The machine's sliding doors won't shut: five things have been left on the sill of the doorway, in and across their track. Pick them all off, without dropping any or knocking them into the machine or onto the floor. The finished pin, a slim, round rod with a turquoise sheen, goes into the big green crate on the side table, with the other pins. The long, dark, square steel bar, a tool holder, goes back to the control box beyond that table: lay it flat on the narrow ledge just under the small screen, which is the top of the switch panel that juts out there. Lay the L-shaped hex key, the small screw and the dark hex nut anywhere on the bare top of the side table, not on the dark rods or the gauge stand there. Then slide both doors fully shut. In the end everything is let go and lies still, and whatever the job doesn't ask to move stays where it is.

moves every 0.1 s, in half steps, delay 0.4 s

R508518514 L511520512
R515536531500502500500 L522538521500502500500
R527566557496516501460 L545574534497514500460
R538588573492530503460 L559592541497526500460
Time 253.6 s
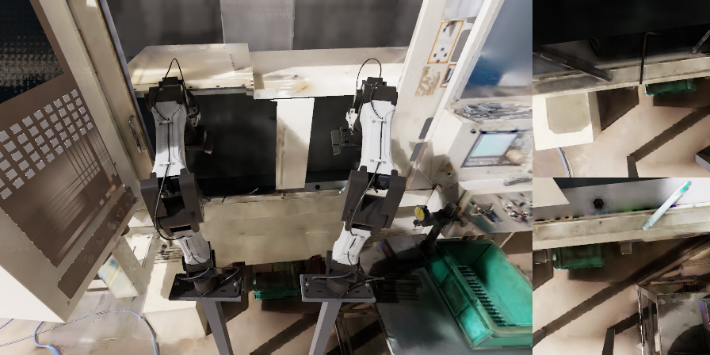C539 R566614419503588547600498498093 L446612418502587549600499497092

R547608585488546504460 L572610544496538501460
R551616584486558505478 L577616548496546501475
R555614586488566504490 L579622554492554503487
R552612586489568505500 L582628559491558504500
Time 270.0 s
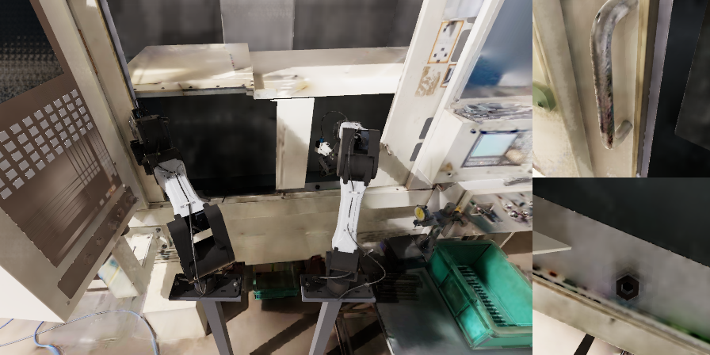C539 R560670459478595523588509546039 L407606421442526577580500560044

R493528497496502501500
R488556494491504501500
R482586498491506501500
R479612495487506502500
R483608497491506501500
R487590507496504501500
R493562500
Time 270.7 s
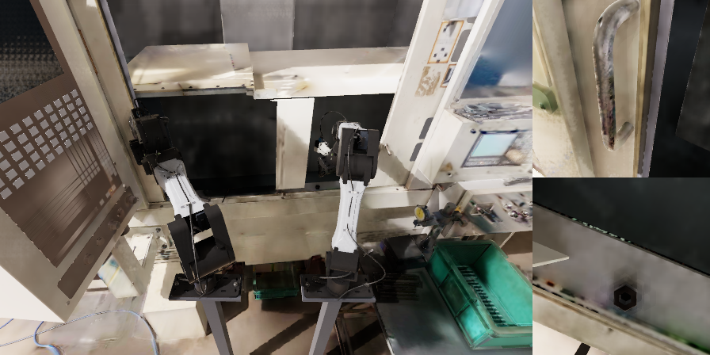C539 R559672462478594526588508546039 L406605421442526577580501560044

R494550492493502500500
R495540484493502500500
R497532482493502500500
R499530478493502500500
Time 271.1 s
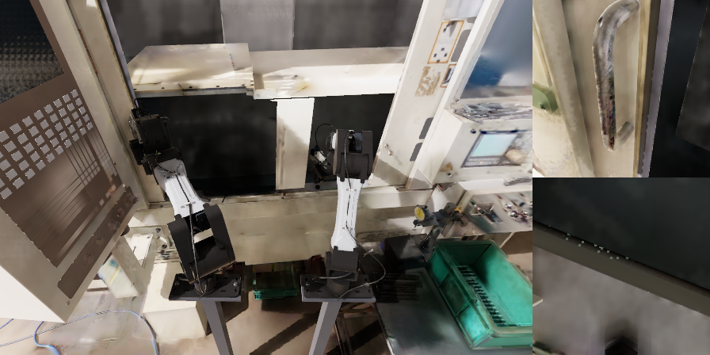C539 R556684466478594527589508545039 L406605421442526577580501560044

R499528478493502500500
R499528478493502500500
R499526478493502500500
R500520483494500502500
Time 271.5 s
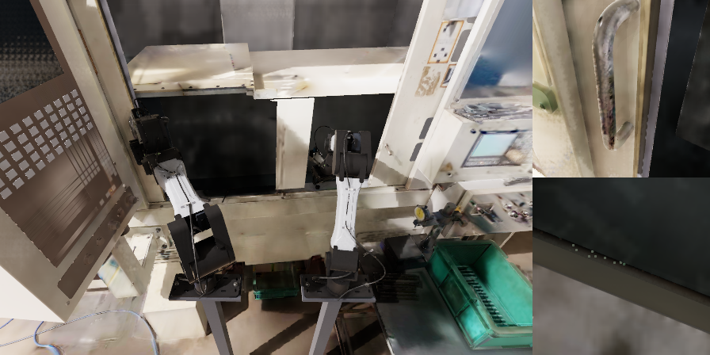C539 R556686466479594527589507544039 L407606421442526577580501560044

R500512490
R500508497
R500506497
hold
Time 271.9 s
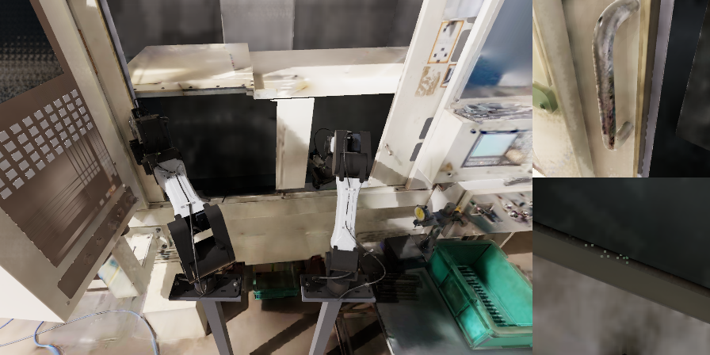C539 R556688464479594525590509544039 L407606421442526577580501560044

hold
hold
R500500500500500500461
R500500500500500500461
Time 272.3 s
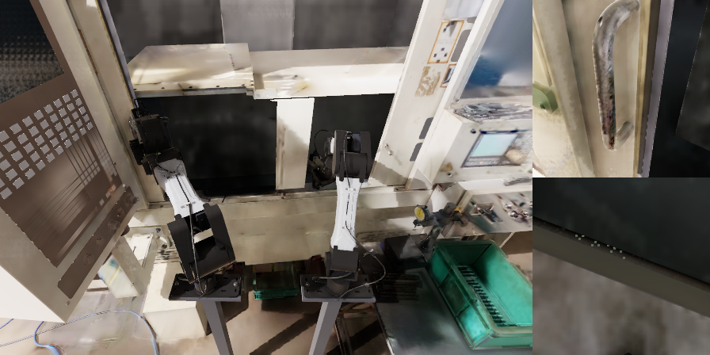C539 R556689464479595524590509544039 L407606421442526577580501560044

R500500500500500500483
R500500500500500500483
R500500500500500500483
hold
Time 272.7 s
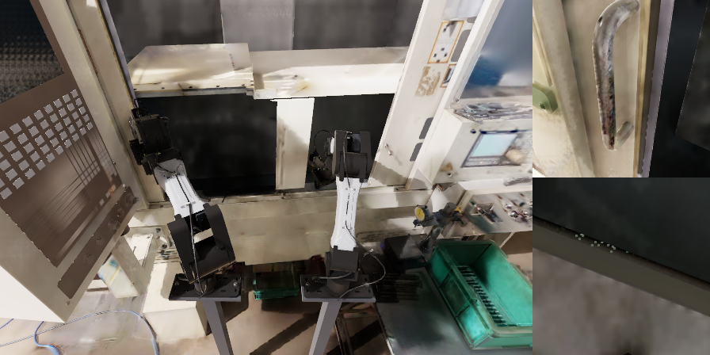C539 R556689463479595524590509544018 L407606421442526577580501560044

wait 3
R500474510504500499490
R502450520510500500490
R512430503509504499490
R519410489507506500490
R542418445504514499490
R566430410504524499490
R583466386506530498490
R587498388508530497490
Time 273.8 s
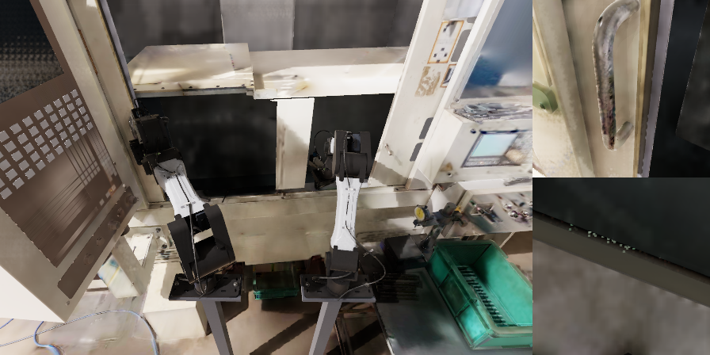C539 R556689460478596520590512543018 L407606421442526577580501560044

R582520389508530497490
R582528389508528497490
R581532390509526496490
R579534391508524494490
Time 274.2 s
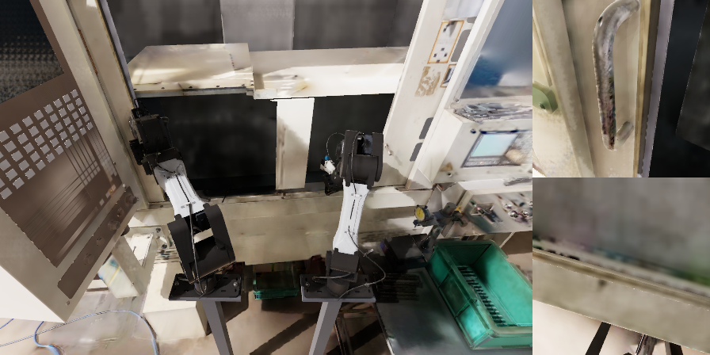C539 R567686443481596523595512530018 L407606421442526577580501560044

R576538390506522495490
R576542393506520495490
R581546397506518495490
R583552400506516495490
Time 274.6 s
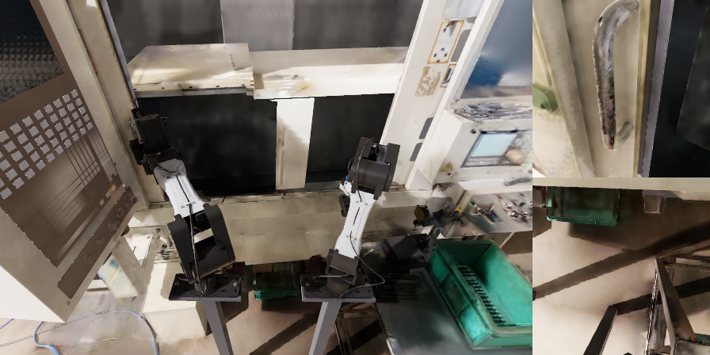C539 R581696422486596526599511510018 L407606421442526577580501560044

R570568420503512498490
R550584432500506500490
R525574462
R508560484
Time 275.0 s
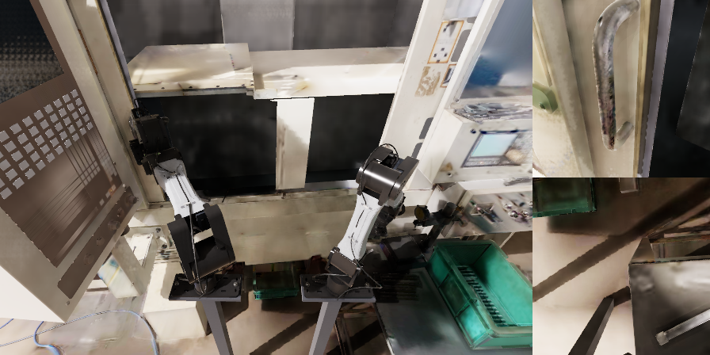C539 R596706403493595529599509493018 L407606421442526577580501560044

R502538499504494499490
R501526502
R501510502
hold
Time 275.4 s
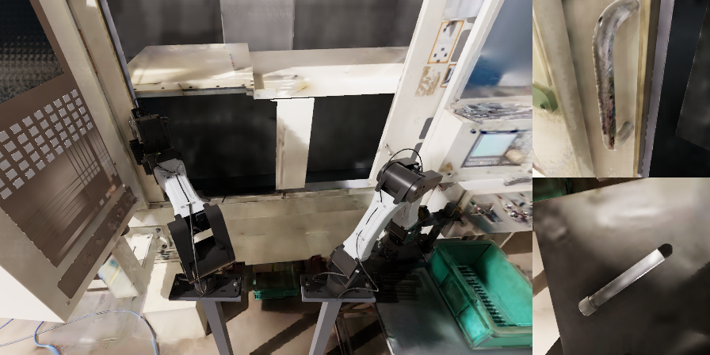C539 R602720394495596529599509488018 L407606421442526577580501560044

R504496502
R504496502
R504496502
R502496503
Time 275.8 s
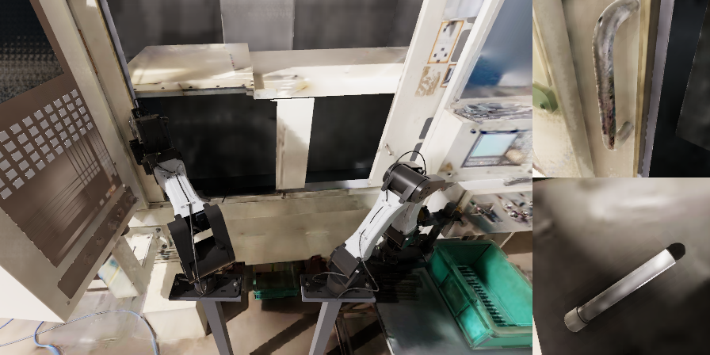C539 R602724394494596529599509490018 L407606421442526577580501560044

R502496503
R504498502
R504498502
R504498502
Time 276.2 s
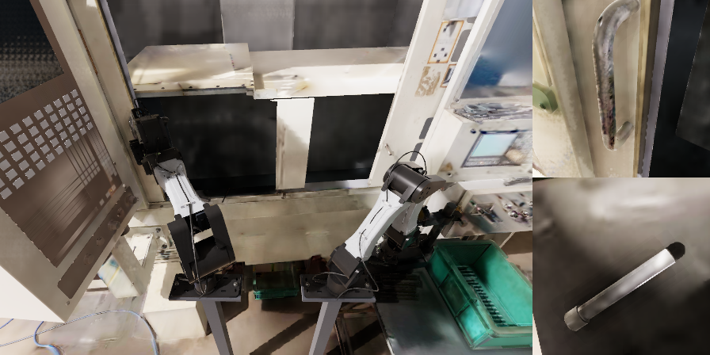C539 R602724394494595530599509490018 L407606421442527577580501560044

R504498502
R504498502
R504498502
R504498502
R504498502500502500519
R504498502500500500519
R504498502500500500515
R504498502
R504498502
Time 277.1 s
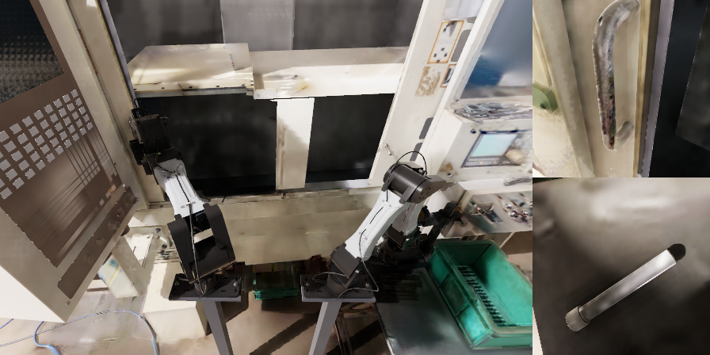C539 R602724394494595530599510490020 L407606421442527577580501560044

R504498502
R514478509503500493500
R525458517506500488500
R512428523508500487500
R494408526507500490500
